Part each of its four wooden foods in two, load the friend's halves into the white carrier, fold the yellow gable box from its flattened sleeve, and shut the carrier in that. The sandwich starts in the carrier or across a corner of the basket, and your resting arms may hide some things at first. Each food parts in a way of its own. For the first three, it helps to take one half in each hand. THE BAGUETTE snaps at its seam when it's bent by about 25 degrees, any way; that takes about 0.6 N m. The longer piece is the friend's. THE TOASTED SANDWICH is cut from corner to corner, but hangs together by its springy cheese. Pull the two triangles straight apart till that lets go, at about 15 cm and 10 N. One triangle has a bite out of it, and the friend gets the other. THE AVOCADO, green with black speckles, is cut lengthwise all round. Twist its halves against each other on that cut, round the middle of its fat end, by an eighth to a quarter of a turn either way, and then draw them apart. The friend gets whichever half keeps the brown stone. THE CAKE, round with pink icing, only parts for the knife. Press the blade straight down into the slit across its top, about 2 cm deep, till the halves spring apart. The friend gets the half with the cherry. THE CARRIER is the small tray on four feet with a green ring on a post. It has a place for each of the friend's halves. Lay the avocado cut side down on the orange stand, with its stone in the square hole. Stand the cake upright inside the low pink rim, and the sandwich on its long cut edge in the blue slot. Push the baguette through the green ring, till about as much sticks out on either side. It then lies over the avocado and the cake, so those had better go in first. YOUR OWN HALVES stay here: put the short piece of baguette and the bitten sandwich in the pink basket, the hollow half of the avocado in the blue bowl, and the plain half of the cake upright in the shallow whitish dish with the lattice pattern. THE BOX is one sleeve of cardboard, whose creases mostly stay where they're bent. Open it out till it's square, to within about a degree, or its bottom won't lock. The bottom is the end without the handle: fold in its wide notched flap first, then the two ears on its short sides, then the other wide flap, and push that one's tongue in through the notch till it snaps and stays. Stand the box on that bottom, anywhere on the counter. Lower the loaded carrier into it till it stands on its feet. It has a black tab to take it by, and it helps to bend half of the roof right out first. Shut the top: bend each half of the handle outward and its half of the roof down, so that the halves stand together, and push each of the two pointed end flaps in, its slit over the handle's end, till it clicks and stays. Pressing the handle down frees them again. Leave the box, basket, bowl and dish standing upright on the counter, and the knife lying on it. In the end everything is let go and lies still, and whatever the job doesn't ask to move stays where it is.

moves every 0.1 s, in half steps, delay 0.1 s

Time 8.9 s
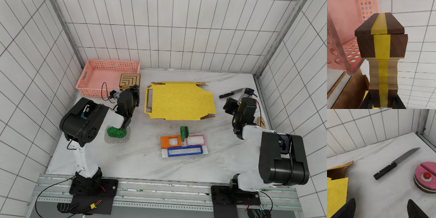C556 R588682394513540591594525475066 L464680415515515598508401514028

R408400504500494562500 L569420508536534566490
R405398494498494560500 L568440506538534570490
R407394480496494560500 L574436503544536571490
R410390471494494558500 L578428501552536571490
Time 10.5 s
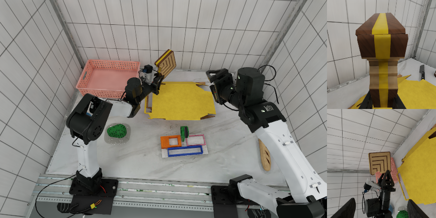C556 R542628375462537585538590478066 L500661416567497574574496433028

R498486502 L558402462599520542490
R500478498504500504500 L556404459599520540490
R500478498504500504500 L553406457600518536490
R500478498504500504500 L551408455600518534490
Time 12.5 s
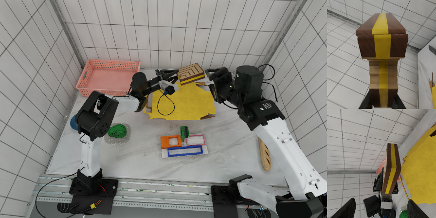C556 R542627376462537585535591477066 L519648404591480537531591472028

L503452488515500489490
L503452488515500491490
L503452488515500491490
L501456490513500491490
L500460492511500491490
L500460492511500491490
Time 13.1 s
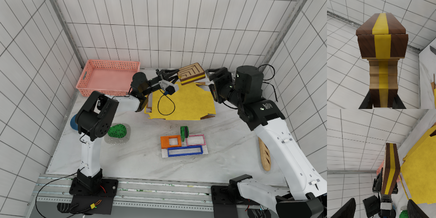C556 R542627376462537585535591477066 L519647404591479537532591473028

L500462492511500491490
L500462492511500491490
L500464492509500491490
L500464492510500493490
L500466492510500493490
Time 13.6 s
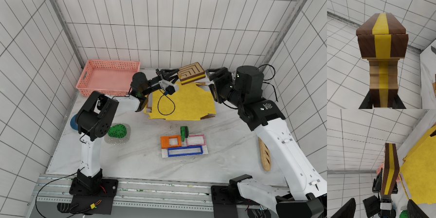C556 R542627376462536585535591477066 L519646404591478536532591474028

L500466492510500493490
L500466492510500493490
L500466492510500493490
L500466492510498493490
L500468494510498493490
L500470494508498494490
L498474496506498494490
L496476498506498496490
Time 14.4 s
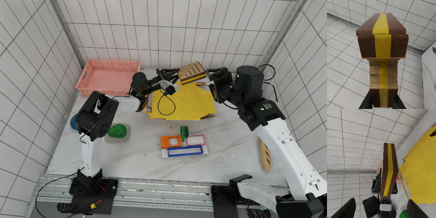C556 R542627376462536585535591477066 L519645403591477535533591475028

L496478498506498496490
L498478498504498496490
L496478498504498496490
R493506516 L496478498504498496490
R486514531 L496478498504498496490
R479520547 L498478498504498496490
R473522558 L496478498504498496490
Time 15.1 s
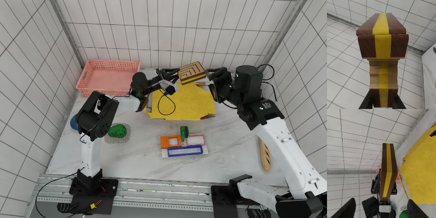C556 R541628377462537584535590476066 L519645403591476535533591476028

R481512543 L496480498
R482500539506502502500 L498480498
R484494537508502504500 L498482498
R482496541508502502500 L498482498
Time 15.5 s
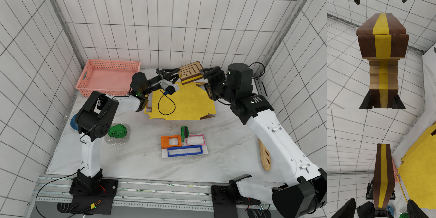C556 R538632383461539583536590475066 L519645403590476535533591476028

R488500535506502502500 L496482498
R490498531506502502500 L498482498
R492492529506502502500 L498482498
R490494531506502502500 L498482498
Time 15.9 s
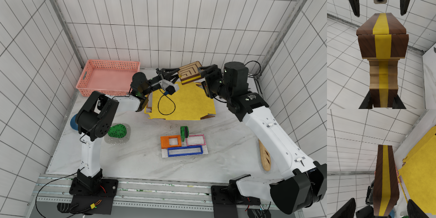C556 R537633386461538584536590476066 L519645403590476535533591476028

R488500531 L498482498
R488500529 L496482498
R490500529 L498482498
R491496525 L498484498
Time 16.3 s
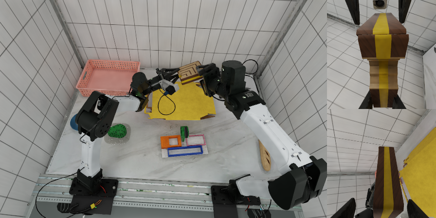C556 R535634389460538584536590476066 L519644403590476535534591477028

R493494520 L498484500
R495492516 L496484500
R497492514 L496486500
R497494514 L496486500
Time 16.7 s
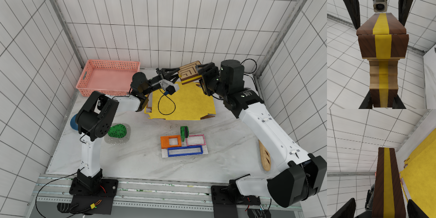C556 R535634390461537584536590477066 L519644403590475535534591477028

R497498510 L496488500
R498498508 L496488500
R496498508 L496488500
R498500508 L496488500
R498500508 L496488500
R498500508 L496488500
R498500508 L496488500
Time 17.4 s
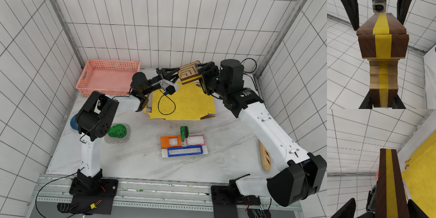C556 R535633390461537584536591477066 L519644403590475535534591477028

R498500508 L498490498
R498500506 L498490498
R498500506 L498490498
R498500506 L498490498
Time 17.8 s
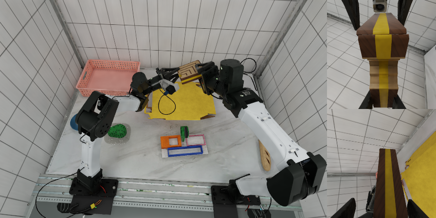C556 R535633391461536585536591477066 L519644403590475536534591477028

R498500506 L498490498
R498500506 L498490496
R498500504 L498490496
R498500504 L498490498
L498492498
L500494498
L500496498
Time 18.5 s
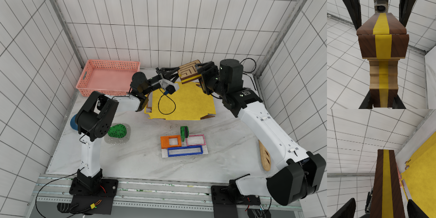C556 R535634391461536585535591477066 L519643403590475536535591478028

L500496498
L500496498
L500496498
L500494498
L500496498
L500496498
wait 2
R500500500500500500460
R500500500500500500460
R500500500500500500460
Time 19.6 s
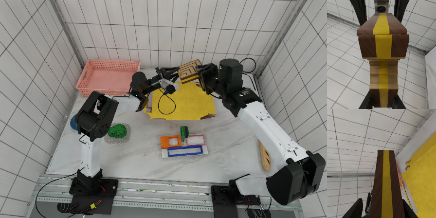C556 R535633392461536585535591478038 L519643403590474536535591478028

R500500498500500500472
R500500498500500500473
R500502498500500500473
R515492489 L485512509
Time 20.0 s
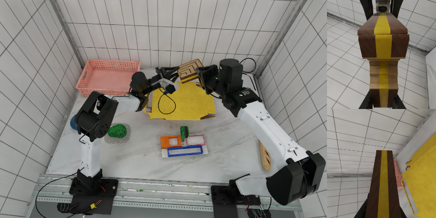C556 R535633392461536585535591478028 L519642403589474536536591478028

R531484478 L469520520
R546476467 L456530529
R557470456 L446540535
R571466454 L437552548
R584470457500508492490 L430566560494496502490
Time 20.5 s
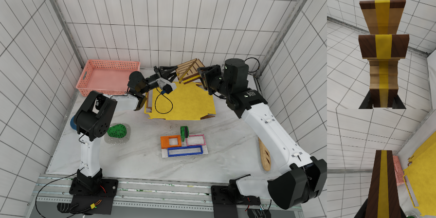C556 R536630388455534583533592479028 L516641403591472532536591480028

R590474460497512490490 L428574564490494505490
R592472462499514490490 L426576565490494505490
R592468462502516492490 L426572563490496503490
R592464460504516492490 L428572561490496503490
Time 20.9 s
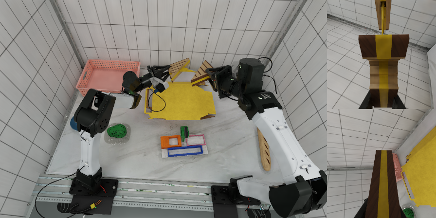C556 R543627382453536581533592478028 L508645408590472533535592481028

R578472471504516492490 L443564548488498503490
R561480482503516490490 L458556535488498503490
R529472522503492480490 L450558565464488498490
R485460551498460472490 L450568593440482498490
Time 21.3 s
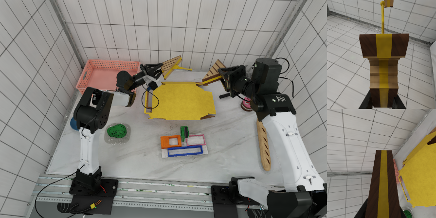C556 R553624380460537584534591476028 L500646414589470535537591483028

R462460572500436468490 L439582618420472495490
R456484569500422468490 L426596633405464492490
R447526511500416468490 L412610632399458490490
R436546464502414468490 L405612624399456488490
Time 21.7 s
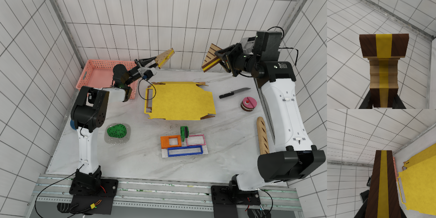C556 R550616396446543573552585488028 L492647427583476551545583466028

R424558410506412468490 L400614608401456486490
R421550387514412467490 L396610597403454486490
R420550369518412471490 L393608581407452484490
R423554356520414473490 L392604567409450483490
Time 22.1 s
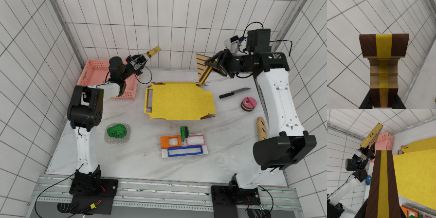C556 R541624389431553550566574513028 L478655442568496573560560447028

R436558344521418477490 L395598548413448481490
R446550335523422479490 L398592534415448481490
R456544334525422484490 L403582518419446481490
R462546334525424486490 L408576506423444481490
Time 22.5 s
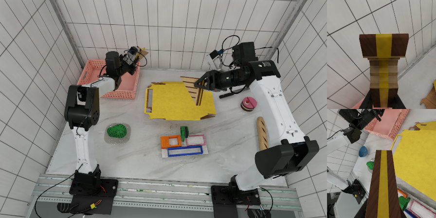C556 R531635370425560528566561544028 L464664451549520585578533447028

R472554337525424488490 L415572489425440483490
R476560339523426491490 L421570479425438483490
R486566343525424490490 L424572463427434484490
R491570346527424490490 L427574450429432488490
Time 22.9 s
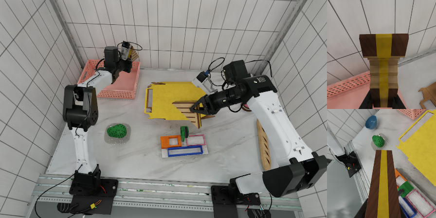C556 R526644348425565509550547573028 L453669452527544586593510466028

R499582358531426488490 L441604451442446494490
R508592369535428486490 L455628457456460497490
R516602395541432483490 L474628466468478500490
R517608421549436481490 L484626473474490502490
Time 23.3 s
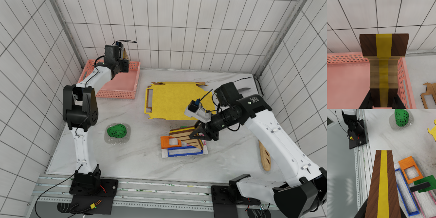C556 R525657328430571493522530593028 L444675448507560580600500491028

R514608467559450478490 L491608483482496501490
R510606505567462476490 L496598492486498503490
R505594542575478477490 L496602494488500503490
R500586564581488479490 L496606494486502503490
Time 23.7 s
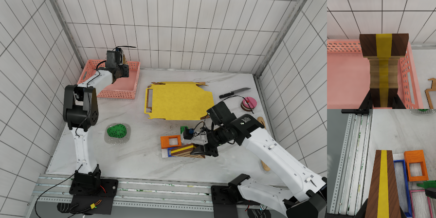C556 R526674322441581498498501600028 L443682446505562578600499494028

R496578572571494486490 L498616492484502503490
R495572576560500490490 L497620490484502503490
R496556566540502496490 L497610490484502503490
R497546548524500499490 L497594488484502505490
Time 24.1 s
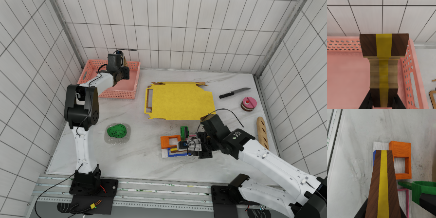C556 R526687331448583522493470595028 L443687447505562579600499495028

R496526526512498501490 L497582490484502505490
R499516510506498502490 L497576488484502505490
R504512500 L497578488484502503490
R506514494 L497578488484502503490
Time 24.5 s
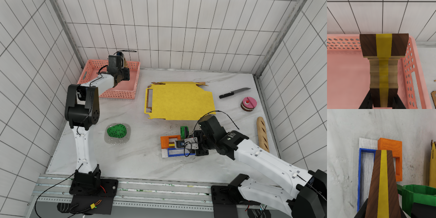C556 R525690336448580529493462592028 L443688447505562579600499495028

R509516489 L497578488484502503490
R509516487 L497580486484502505490
R509518487 L497580486482502505490
R509518487 L497574486482502505490
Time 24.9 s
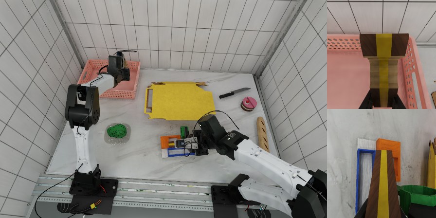C556 R524690337448580530493461592028 L443689447505562579600499495028

R509516487 L497562486486502503490
R509516489 L497554486486502503490
R509516489 L497554486486502503490
R509516489 L497554488488502503490
R509516489 L497554488486502503490
R507516490 L497552488488502503490
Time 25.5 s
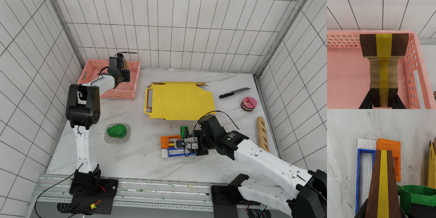C556 R525690337448580530493461592028 L443691447504563578600499495028

R507514488 L497554488486502503490
R503508490 L497554488486502503490
R502502492 L497554488486502503490
R502502492 L497552488488502503490
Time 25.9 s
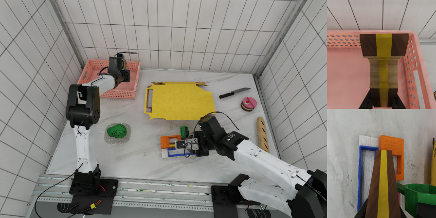C556 R525691336449581529493462592028 L443691447504563578600499495028

R502502492 L497552488488502503490
R502502492 L497550488488502503490
R502502492 L497542488490502503490
R502502492 L497540488490502503490
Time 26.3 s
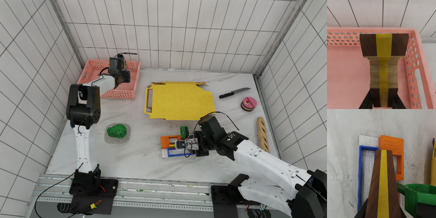C556 R525691336449581529493462592028 L443693447504564577600499495028

R502502492 L497540488490502503490
R500500494 L497538488490502503490
R500500494 L497540488490502503490
R500500496 L497540488490502503490
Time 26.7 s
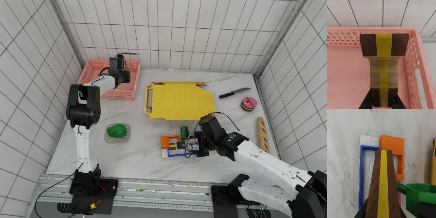C556 R526692336449581529493462592028 L443693447504564577600499495028

R500502496 L497540488490502503490
R500508492 L498544494492502502490
R499514488 L498546500496502502490
R499520484 L498546504500502502490
R497518486 L499538510504502502490
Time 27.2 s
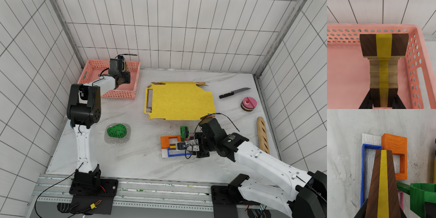C556 R526693335449581528492463593028 L443696446504564576600499495028

R496510492 L499530514508502502490
R494502498 L499524518510502501490
R494498502 L499518512508502502490
R494498500 L498516508
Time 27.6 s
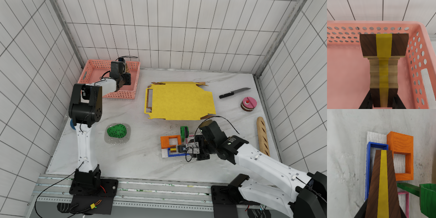C556 R526695333449581528491463592028 L443699448505562578600499495028

R496498500 L498512504500502502519
L498512502500502504519
L498514500498502504517
L498518498
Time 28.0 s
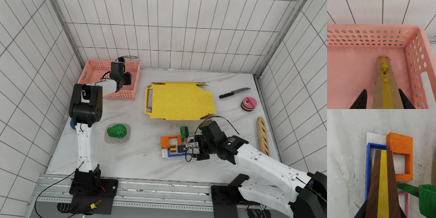C556 R526695333449581528491463592028 L443698449505560580600499495045

L498522496496502504500
L496522496494502504500
L495504482494502504500
L494486470494502504500
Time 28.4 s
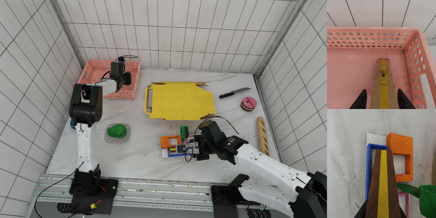C556 R526695333448581528492463593028 L443698450505559581600499495045

L493470458492502504500
L495444452494502504500
L494414430492510506500
L490404406487518509500
